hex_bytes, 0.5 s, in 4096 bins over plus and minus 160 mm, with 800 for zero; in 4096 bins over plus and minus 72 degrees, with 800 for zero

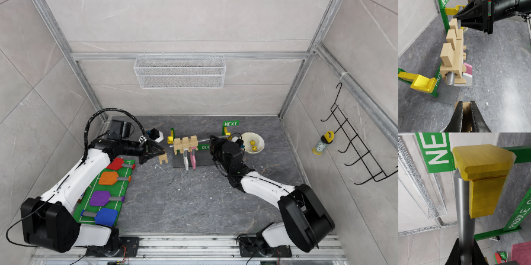R 56 669 521, -37 18 91, -1 98 -20, 12. L -157 646 437, 81 53 25, 27 5 -96, 10. Camera 890, 0 77 64, 100 0 0

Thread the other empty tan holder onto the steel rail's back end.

800800800800800800FFF84968167A8267F87DFFFF
